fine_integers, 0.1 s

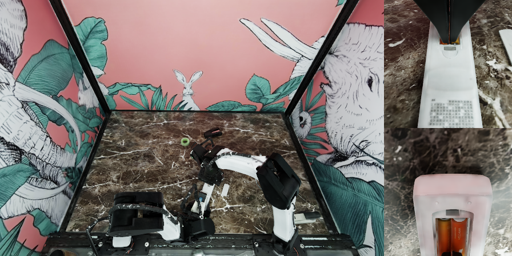R 254 -43 33, 4 -2 -100, -39 -92 0, 0. L 162 -7 15, 80 -34 -50, -38 -93 2, 48. Camera -128 47 889, 64 0 -77, 1 -100 1
25436,-4284,3347,30657,-6200,645,0,16169,-677,1488,25059,-4805,14474,4845

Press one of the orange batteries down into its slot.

25503,-4184,4027,30700,-6180,662,0,16186,-674,1489,25060,-4800,14474,3360
